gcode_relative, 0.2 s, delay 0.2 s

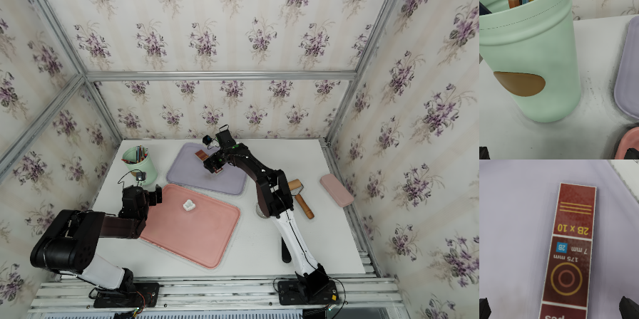R 544 48 73, 43 52 -74, 77 -64 0, 88. L 384 323 91, 90 22 -37, 16 -97 -20, 90. Camera -138 -63 878, 65 -2 -76, -2 -100 1

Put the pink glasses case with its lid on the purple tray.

T1 G91 G1 X-0.7 Y0.0 Z-0.1 A-0.1 B0.2 C0.1 S89.4
